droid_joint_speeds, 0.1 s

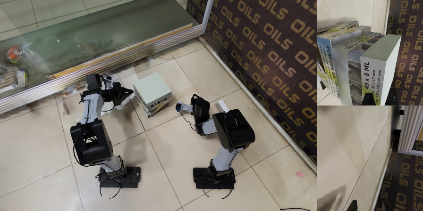R joints 15 102 26 54 13 -87, 412 -162 61, 93 1 -37, 37 4 93, 31. L joints 17 90 63 -35 61 -33, 369 185 184, 47 -77 -44, 25 -36 90, 0. Camera -112 46 927, 48 0 -88, 1 -100 1

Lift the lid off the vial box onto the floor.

[0.00, 0.01, 0.00, 0.02, 0.01, -0.01, 0.69, 0.00, 0.00, 0.00, 0.00, 0.00, 0.00, 1.00]
